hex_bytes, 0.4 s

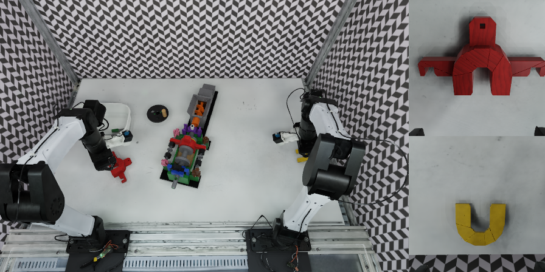R 388 792 442, 23 97 -2, 2 2 100, 75. L -347 781 379, -2 100 -1, 52 0 -86, 82. Camera 880, 1 85 52, 100 -1 0

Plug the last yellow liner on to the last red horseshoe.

82C7FD9997F781481447C7F68139917F481981B393
